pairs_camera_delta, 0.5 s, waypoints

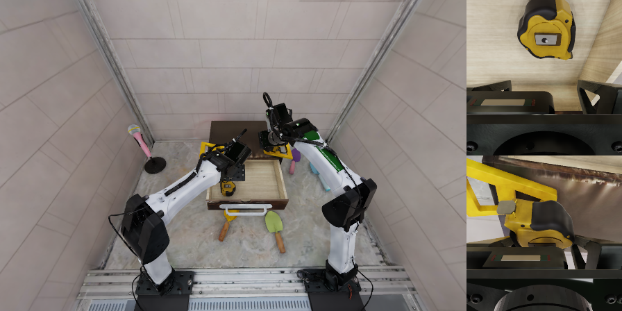R 156 -68 762, -10 3 99, -99 12 -10, 68. L -20 77 734, -1 16 99, -100 0 -1, 85. Camera 811, 0 -64 -77

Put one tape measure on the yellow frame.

R: position x=+0 y=+11 z=+11 rotation rx=-1.8 ry=+0.2 rz=-0.3 grip=-40 | L: position x=+1 y=+31 z=+13 rotation rx=-0.2 ry=-0.1 rz=+0.0 grip=+2
